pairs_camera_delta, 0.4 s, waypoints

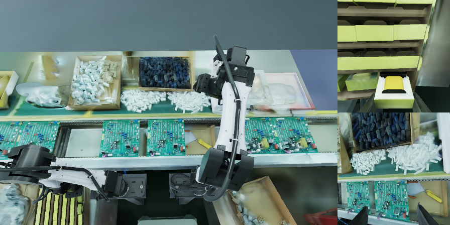R 128 -89 747, -33 -1 94, 92 23 32, 59. L -437 362 952, -16 42 89, -16 -90 39, 43. Camera 872, 1 -48 -88

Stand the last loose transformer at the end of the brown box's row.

R: grip=+1 | L: position x=+4 y=+0 z=+4 rotation rx=+1.1 ry=+0.5 rz=-0.3 grip=-43
